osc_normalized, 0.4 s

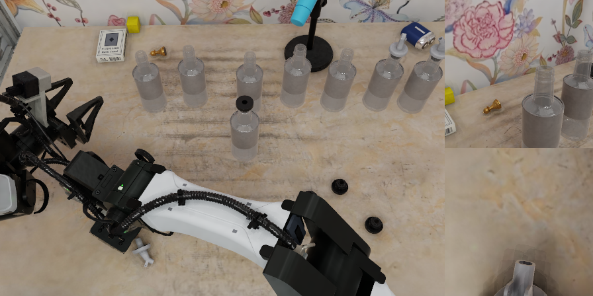R 253 223 14, 17 36 -92, 90 -44 0, 48. L 450 291 146, 83 -55 0, -55 -83 0, 75. Camera -8 0 705, 52 5 -85, 3 -100 -4

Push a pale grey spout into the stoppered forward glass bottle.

[0.005, -0.002, -0.001, -0.002, -0.002, -0.002, 0.75, 0.000, 0.000, 0.000, 0.000, 0.000, 0.000, -0.65]
